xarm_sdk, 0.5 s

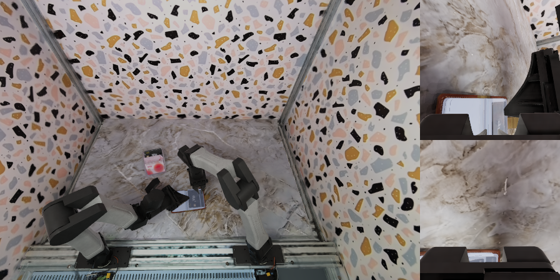R 261 -70 21, 0 -6 -100, 18 -98 6, 11. L 224 -6 23, 66 -59 -46, 9 -55 83, 15. Camera -123 -90 870, 64 -3 -77, -2 -100 2
right.set_servo_cartesian([260.6, -69.6, 21.4, 176.6, 0.9, 10.1])
right.set_gripper_position(126)
left.set_servo_cartesian([223.6, -5.9, 23.3, 119.0, -17.8, 38.6])
left.set_gripper_position(172)

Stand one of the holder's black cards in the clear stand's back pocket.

right.set_servo_cartesian([260.7, -70.1, 21.4, 176.6, 0.9, 10.1])
left.set_servo_cartesian([225.1, -16.3, 23.2, 118.3, -17.8, 38.9])
left.set_gripper_position(184)
